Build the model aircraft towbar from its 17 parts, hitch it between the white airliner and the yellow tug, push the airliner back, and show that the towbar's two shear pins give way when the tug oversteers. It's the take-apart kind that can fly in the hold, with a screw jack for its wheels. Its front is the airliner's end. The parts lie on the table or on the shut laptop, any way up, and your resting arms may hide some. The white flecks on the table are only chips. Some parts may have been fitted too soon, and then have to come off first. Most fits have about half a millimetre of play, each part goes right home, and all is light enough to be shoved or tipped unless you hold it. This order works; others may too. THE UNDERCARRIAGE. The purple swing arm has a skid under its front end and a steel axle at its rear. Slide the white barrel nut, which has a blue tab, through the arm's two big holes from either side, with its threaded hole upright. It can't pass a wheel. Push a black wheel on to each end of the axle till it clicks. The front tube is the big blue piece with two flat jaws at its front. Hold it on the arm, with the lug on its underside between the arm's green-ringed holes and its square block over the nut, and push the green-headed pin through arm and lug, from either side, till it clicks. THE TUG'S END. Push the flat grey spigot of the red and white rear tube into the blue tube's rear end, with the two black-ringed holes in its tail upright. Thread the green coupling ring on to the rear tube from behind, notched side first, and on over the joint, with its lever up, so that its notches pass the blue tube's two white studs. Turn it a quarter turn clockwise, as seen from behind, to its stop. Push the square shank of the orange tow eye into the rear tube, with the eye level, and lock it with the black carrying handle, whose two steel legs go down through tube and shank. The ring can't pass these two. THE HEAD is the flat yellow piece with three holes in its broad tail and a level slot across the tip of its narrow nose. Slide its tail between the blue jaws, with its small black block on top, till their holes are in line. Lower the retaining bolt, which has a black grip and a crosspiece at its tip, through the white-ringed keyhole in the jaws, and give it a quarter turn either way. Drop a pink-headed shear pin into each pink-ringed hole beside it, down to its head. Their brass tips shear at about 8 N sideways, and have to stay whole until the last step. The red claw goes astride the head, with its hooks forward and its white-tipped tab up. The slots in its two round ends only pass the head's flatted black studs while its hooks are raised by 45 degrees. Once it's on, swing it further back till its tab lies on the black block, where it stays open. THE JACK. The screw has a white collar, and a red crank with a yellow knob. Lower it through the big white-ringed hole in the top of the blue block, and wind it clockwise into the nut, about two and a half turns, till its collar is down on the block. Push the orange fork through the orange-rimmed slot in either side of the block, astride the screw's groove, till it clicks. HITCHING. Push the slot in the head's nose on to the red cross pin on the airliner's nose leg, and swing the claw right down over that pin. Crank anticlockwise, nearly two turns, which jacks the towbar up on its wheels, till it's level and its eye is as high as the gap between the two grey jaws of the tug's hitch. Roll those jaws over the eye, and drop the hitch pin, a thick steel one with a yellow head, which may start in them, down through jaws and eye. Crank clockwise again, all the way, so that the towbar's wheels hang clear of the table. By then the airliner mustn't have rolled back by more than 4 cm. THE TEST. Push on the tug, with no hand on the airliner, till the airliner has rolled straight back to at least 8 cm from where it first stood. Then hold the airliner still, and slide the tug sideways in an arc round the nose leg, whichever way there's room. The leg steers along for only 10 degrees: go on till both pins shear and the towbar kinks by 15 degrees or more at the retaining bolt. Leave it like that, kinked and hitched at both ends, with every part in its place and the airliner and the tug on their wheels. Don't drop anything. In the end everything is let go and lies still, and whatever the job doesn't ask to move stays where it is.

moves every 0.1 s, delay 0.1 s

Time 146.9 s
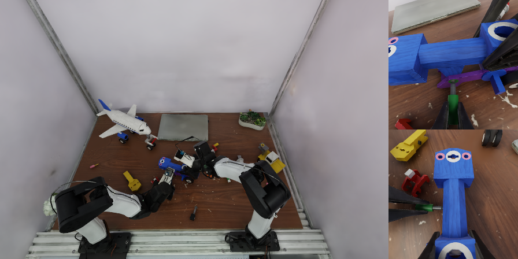C551 R486708354430568521532504595036 L473717345526551582592513462013

R504501506502503498490
R504501506502502498490
R503501505502502498490
R503501504 L499499502
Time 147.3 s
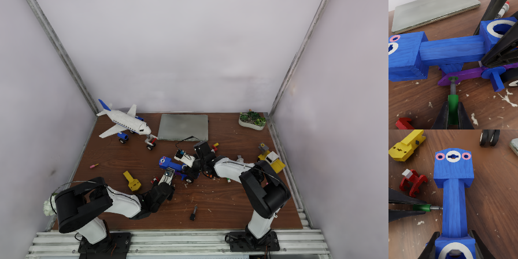C551 R487708355431568522534503594036 L472718345526551582592513462013

R502500503 L499499502
R502500503
R502500502
hold
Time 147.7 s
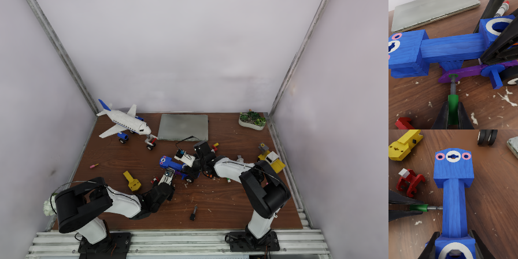C551 R487709356432569525536501593036 L472718345526552582592513462013

L501498501
R499499497 L502498501
R498499497 L502498501
R498499497 L501498501
R499499497 L502498501
R499499497 L501498501
R499500498 L501498501
R499500498 L501498501
R499500498 L501498501
R499500498 L503498504
R499500498 L504498506501500498500
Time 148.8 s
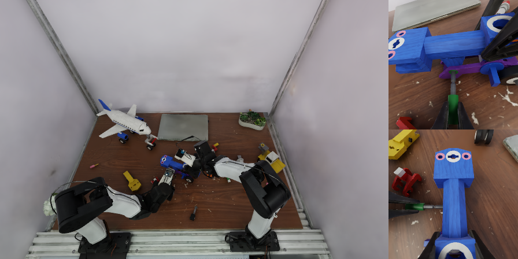C551 R488709357433569525536501593036 L472718345526551582592513462013

R499500498 L505498509502500498500
R499500498 L505498510503500497500
R498500498 L506499512502500498500
R498500497 L507499513
R498500497 L506499512
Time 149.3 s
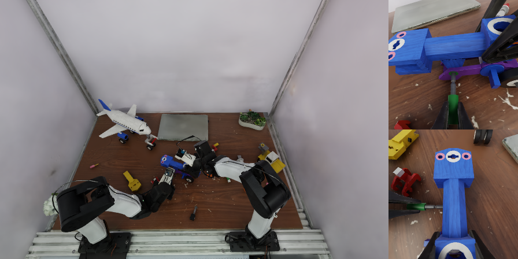C551 R488709357433569526537501593036 L473718346527550582592513462013

R498500497 L506499513
R497500496 L506500514
R497500496 L506499514
R497500495498498501490 L507500515
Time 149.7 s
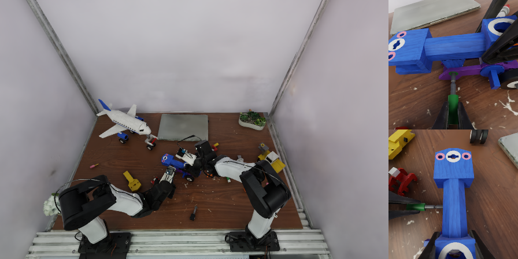C551 R489709359434569528538499592036 L474717348527550582592513462013

R496500493498497501490 L507500516
R496501492498497501490 L507500516
R495500491497496502490 L506499517
R494500490497496502490 L506499517
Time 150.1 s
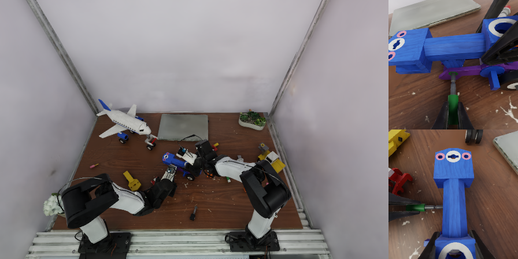C551 R490709360435569530540498592036 L475718350527550582592513462013

R493500489497495502490 L506499517
R492500488497495503490 L505500515
R491500486496494503490 L504500513
R491500485496494503490 L504500512
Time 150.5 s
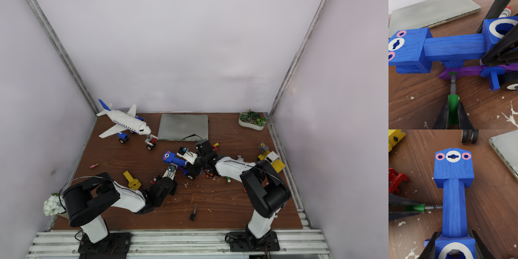C551 R490709361436570532541496591036 L475718351527551582592513462013

R491501485495494503490 L504499511
R491500485496494503490 L503500511
R490500485496493503490 L503500511
R490500485496494503490 L503500511
R491500485496494503490 L503499511
R491500485496494503490 L500500503
R491501485495493503490 L497500497500499499500
R491501485495494503490 L494500492
R491500485496494503490 L492500488
R492500488497495503490 L492499489
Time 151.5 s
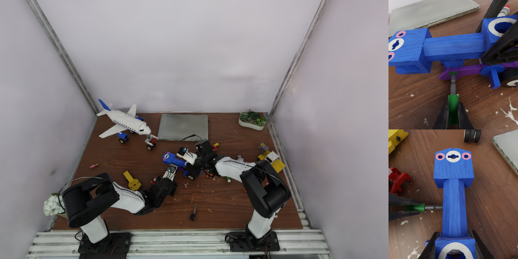C551 R490709359435570530540498592036 L475718349527551582591513461013

R495500492498497502490 L494499492500498500500
R497500496 L495499493
R499500498 L495499493
L494500492499498500500
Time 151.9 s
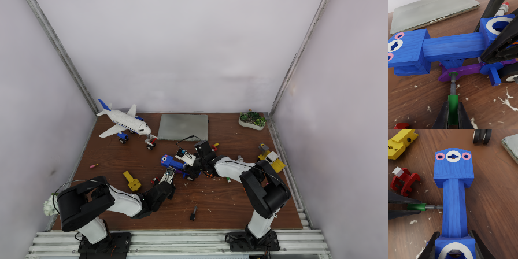C551 R488709357432569525536501593036 L473718346527551582591514462013

L495500492
R502501503 L496501495
R503501504 L497501497
R504501505501503498490 L498502498
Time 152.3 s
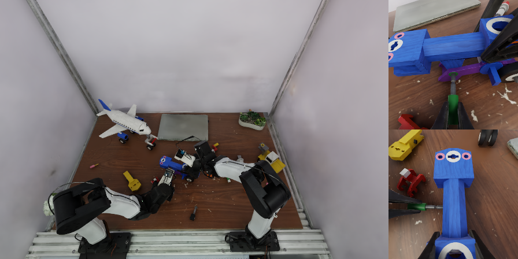C551 R487708356431568523534502594036 L472717344526551582592513463013

R504501505501503498490 L498502498
R504501505501503498490 L498501498
R504501505501503498490 L498502498
R504501505501503499490 L498502499
R504501505501503499490 L498502499
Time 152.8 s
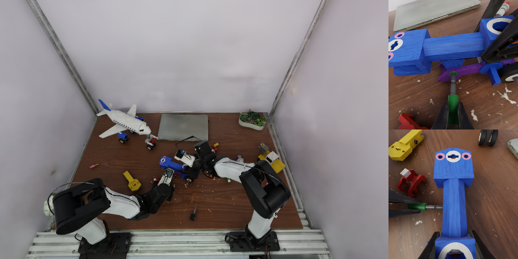C551 R487708355431568523534502594036 L472717344526551582592513463013

R504501505 L499501499
R504501505 L499501499
R504501504
R503501504 L499501500
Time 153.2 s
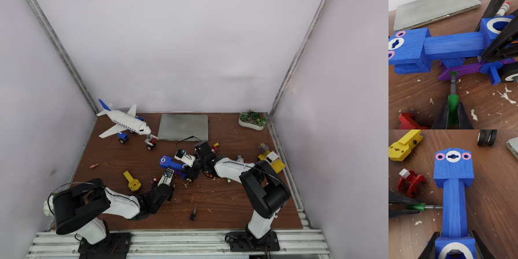C551 R487709356431568524535503594036 L472717344526551582592513463013

R503501504
R502501503
R501501502
R501500502
R501500502
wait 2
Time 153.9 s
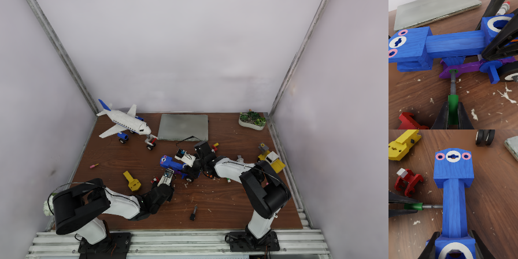C551 R488709356432569525536501593036 L472717344525551582592513464013

hold
hold
L501501499
L502501499
